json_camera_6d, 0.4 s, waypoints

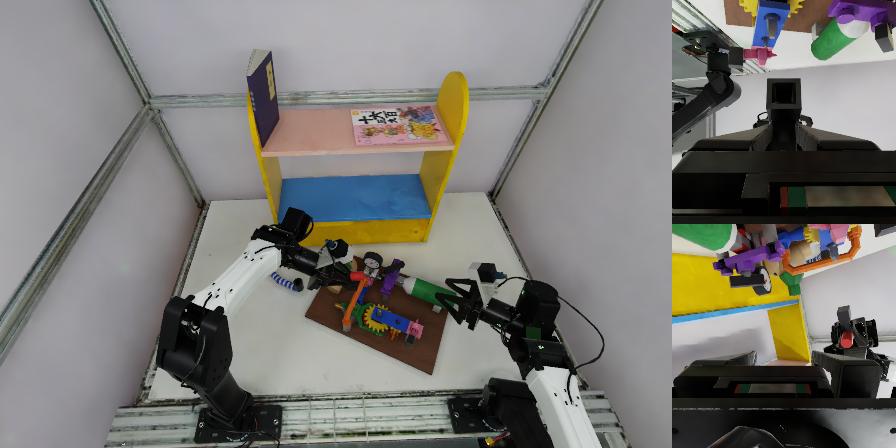R 261 156 729, -77 -33 55, -64 45 -63, 54. L 32 134 742, 89 41 21, 20 -76 62, 17. Camera 877, -2 -65 -76
{"right": {"position": [0.261, 0.156, 0.729], "rotation": [0.041, 0.832, 0.553, -0.640, 0.447, -0.625], "gripper": 0.054}, "left": {"position": [0.032, 0.134, 0.742], "rotation": [-0.408, 0.506, 0.759, 0.203, -0.761, 0.616], "gripper": 0.017}}

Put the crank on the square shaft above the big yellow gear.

{"right": {"position": [0.145, 0.148, 0.735], "rotation": [-0.046, 0.596, 0.802, -0.333, 0.748, -0.574], "gripper": 0.054}, "left": {"position": [0.063, 0.114, 0.727], "rotation": [-0.318, 0.500, 0.806, 0.291, -0.757, 0.585], "gripper": 0.003}}
